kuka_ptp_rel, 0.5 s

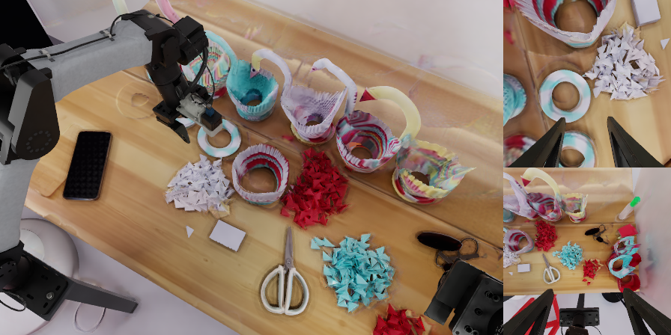R joints -14 78 99 -85 -6 -11, 275 -360 320, 46 -1 -89, -3 -100 0, 92. L joints -11 134 112 -71 23 92, 420 161 59, -12 -37 -92, -97 23 4, 58. Camera 112 -144 778, 36 20 -91, 48 -88 0

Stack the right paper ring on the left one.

L: PTP_REL {A1 -0.04, A2 0.34, A3 0.32, A4 -0.31, A5 -0.02, A6 0.42}
L: GRIP(58.4)
